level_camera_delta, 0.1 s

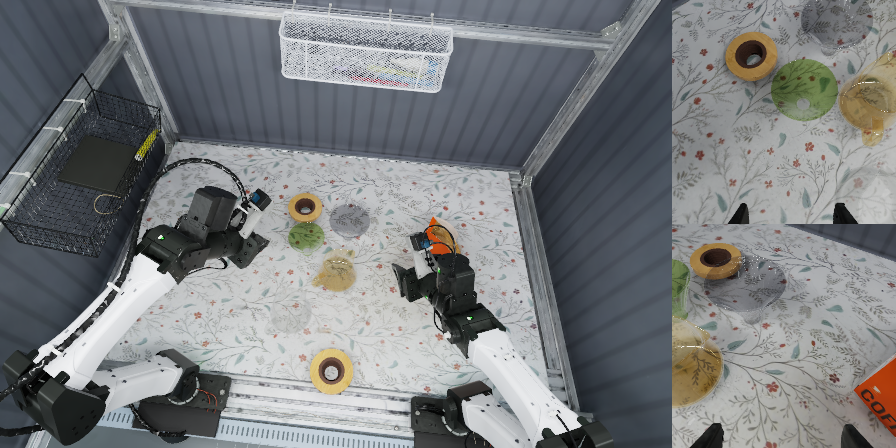R 188 797 403, -34 52 78, 91 -2 40, 62. L -150 718 420, 39 75 53, 76 7 -65, 43. Camera 956, 2 84 54, 100 -3 0

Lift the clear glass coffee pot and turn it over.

R471496467492479498501 L497477429487520503499
